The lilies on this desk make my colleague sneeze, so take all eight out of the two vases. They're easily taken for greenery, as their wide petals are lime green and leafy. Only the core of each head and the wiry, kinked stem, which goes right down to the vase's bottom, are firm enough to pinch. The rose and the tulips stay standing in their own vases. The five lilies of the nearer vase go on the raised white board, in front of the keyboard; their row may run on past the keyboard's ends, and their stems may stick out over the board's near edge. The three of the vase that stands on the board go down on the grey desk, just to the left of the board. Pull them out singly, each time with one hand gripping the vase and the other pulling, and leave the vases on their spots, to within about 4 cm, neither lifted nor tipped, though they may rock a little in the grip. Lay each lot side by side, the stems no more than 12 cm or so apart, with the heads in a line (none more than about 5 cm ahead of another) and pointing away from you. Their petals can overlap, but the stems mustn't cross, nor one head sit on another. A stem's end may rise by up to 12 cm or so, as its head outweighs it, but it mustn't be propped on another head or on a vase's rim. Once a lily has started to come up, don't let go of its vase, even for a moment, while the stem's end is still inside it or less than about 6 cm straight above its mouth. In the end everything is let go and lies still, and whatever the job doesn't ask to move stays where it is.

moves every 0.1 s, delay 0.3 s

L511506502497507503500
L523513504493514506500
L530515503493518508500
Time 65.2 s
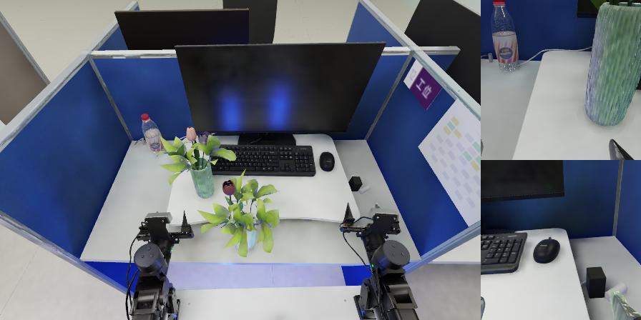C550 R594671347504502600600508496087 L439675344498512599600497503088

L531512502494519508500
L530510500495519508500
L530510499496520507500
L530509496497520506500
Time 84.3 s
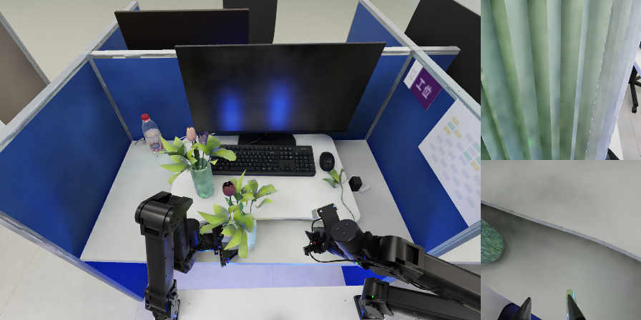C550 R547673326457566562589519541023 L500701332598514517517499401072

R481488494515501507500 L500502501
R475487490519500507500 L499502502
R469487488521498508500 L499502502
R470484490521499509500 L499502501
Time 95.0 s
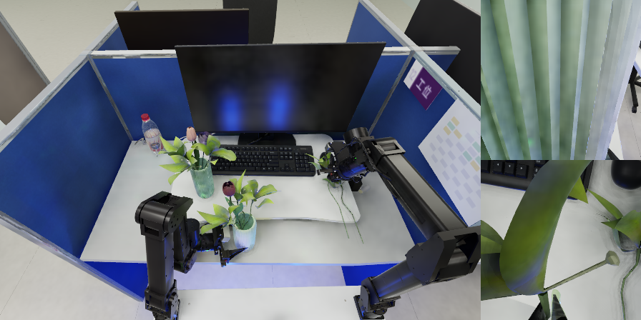C550 R572668371480592534598516515003 L500701332598514517517499401072

R507521500486505496500 L499502502
R504523500484506496500 L499502501
R503532499482507495500 L500502501
R503530496485506496500 L500502501
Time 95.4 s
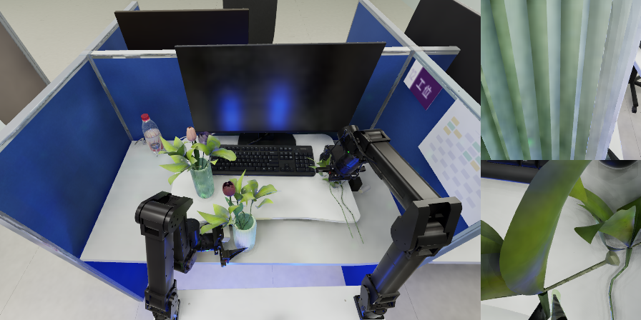C550 R577677375487598518599512507003 L500701332598514517517499401072

R502522497489505497500 L499502502
R502514497493503498500 L499502502
R502512496496502499500 L499502501
R501511496497501499500 L499502501
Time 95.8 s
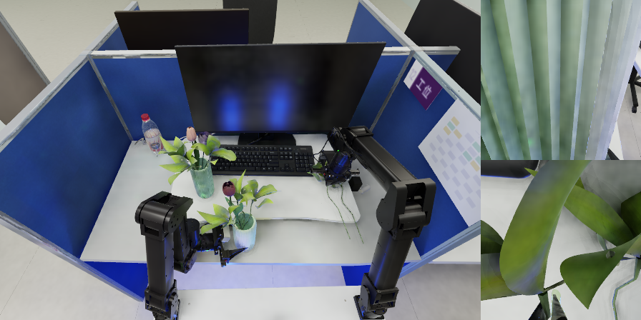C550 R577688376492600502600508500003 L500701332598514517517499401072

R501511496 L499502501
R501510496 L500502501
R501509496 L500502501
R501509496 L499502501
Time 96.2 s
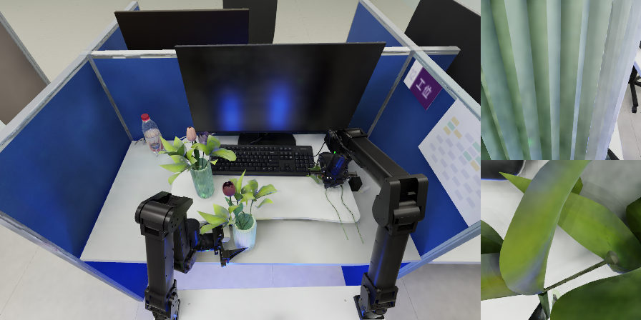C550 R577693377494600498600506498003 L500701332598514517517499401072

R501509496 L499502502
R501508496 L499502501
R501505496498501500521 L499502501
R501503496498501500521 L499502501
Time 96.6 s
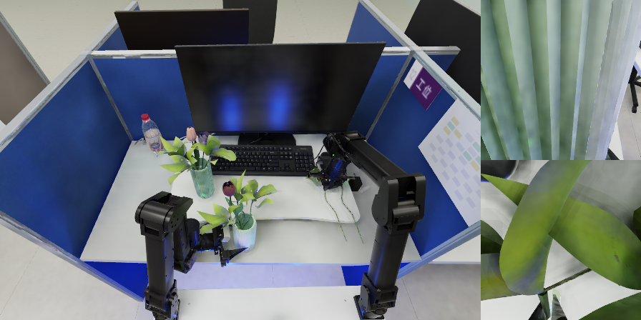C550 R577696376494600498600506498003 L500701332598514517517499401072

R501501495498501500513 L500502501
R501501495 L500502501
R501501495 L499502502
R502501495 L499502502
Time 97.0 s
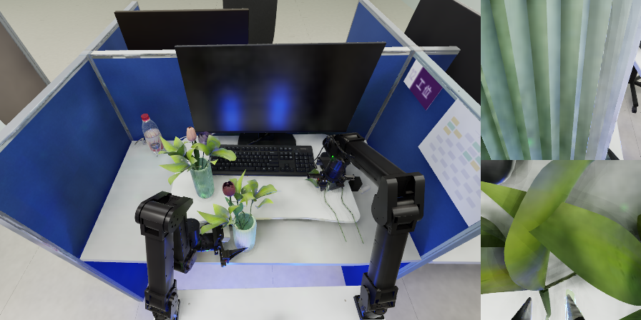C550 R577697377494600498600506498023 L500701332598514517517499401072

R501501495 L499502501
R501501497 L499502501
L499502501
L500502501
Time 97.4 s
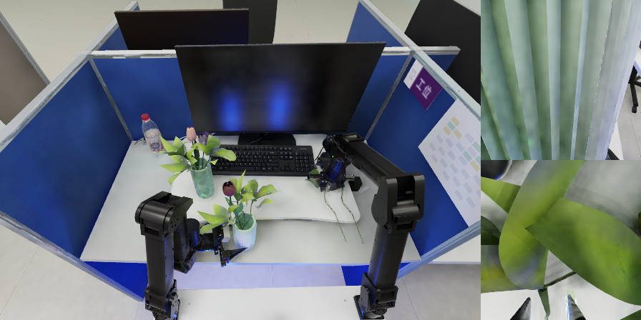C550 R577698376494600497600506497023 L500701332598514517517499401072

L500502501
L499502501
L499502502
L499502501
L499502501
R500479498505500501500 L499502501
R500459496511500502500 L500502501
R486454487517500504500 L500502501
R473462479519499505500 L499502501
